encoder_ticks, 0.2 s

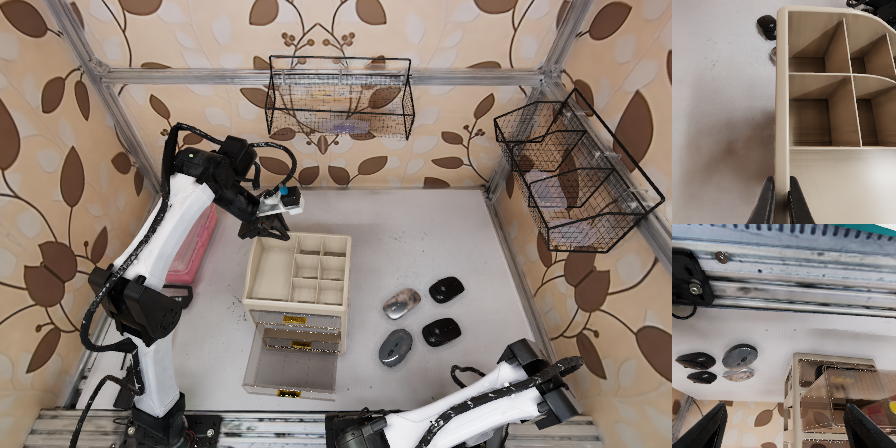R joints 112 81 69 -87 27 -70, -3 -98 157, 46 2 -89, -5 100 -1, 85. L joints -21 114 129 -92 38 69, 334 64 278, -5 -63 -77, -100 8 0, 9. Camera -129 -58 883, 63 1 -78, 1 -100 -1
3323,2973,2828,1054,2351,1254,85,1810,3349,3515,1003,2479,2829,9

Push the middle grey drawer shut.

3344,3068,2913,1061,2380,1256,80,1810,3349,3515,1003,2479,2829,3
